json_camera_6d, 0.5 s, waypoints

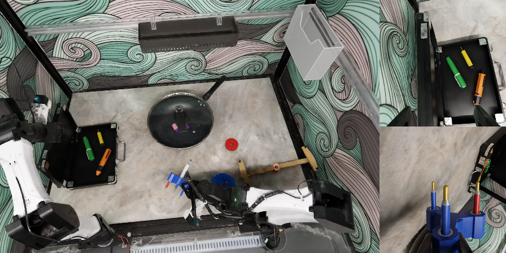R -13 229 867, -67 -5 74, -68 -36 -64, 24. L -486 12 794, -12 -6 99, 99 6 13, 65. Camera 968, -3 -52 -86
{"right": {"position": [-0.013, 0.229, 0.867], "rotation": [-0.297, 0.932, -0.208, -0.683, -0.359, -0.636], "gripper": 0.024}, "left": {"position": [-0.486, 0.012, 0.794], "rotation": [0.068, -0.997, -0.048, 0.990, 0.061, 0.125], "gripper": 0.065}}

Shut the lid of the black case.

{"right": {"position": [-0.001, 0.232, 0.873], "rotation": [-0.266, 0.951, -0.154, -0.725, -0.303, -0.618], "gripper": 0.000}, "left": {"position": [-0.512, 0.007, 0.822], "rotation": [0.038, -0.993, -0.115, 0.988, 0.020, 0.155], "gripper": 0.066}}
